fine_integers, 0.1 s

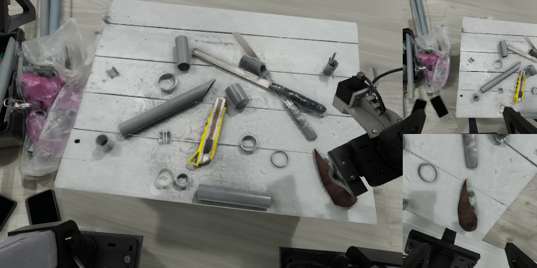R 176 -229 106, 1 4 -100, 45 -89 -3, 92. L 273 269 306, 48 -2 -88, 0 -100 2, 92. Camera 54 1 554, 33 5 -94, 8 -100 -3
17632,-22916,10624,-30231,-7236,-280,9152,27294,26932,30610,30228,21,7690,9200

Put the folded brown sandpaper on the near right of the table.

16941,-22851,10507,-30199,-7186,133,9200,27285,26921,30618,30224,14,7690,9200
